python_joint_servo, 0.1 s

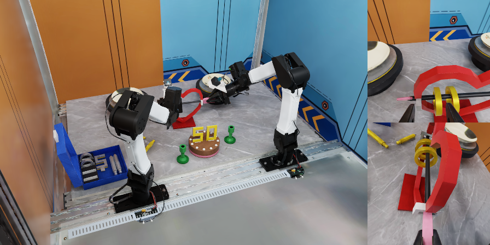R joints 9 95 56 -8 -51 -62, 366 -112 125, 29 83 -47, 94 -14 32, 10. L joints -43 81 37 25 -29 -12, 353 87 167, 93 -21 -30, -21 -98 3, 36. Camera -760 404 920, 75 -26 -60, -33 -94 0
right.servo_j([0.162, 1.662, 0.971, -0.136, -0.889, -1.090])
right.gripper.move(0.010)
left.servo_j([-0.758, 1.421, 0.642, 0.435, -0.500, -0.211])
left.gripper.move(0.036)

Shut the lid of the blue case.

right.servo_j([0.132, 1.728, 1.083, -0.398, -0.971, -1.072])
right.gripper.move(0.000)
left.servo_j([-0.759, 1.395, 0.616, 0.419, -0.519, -0.220])
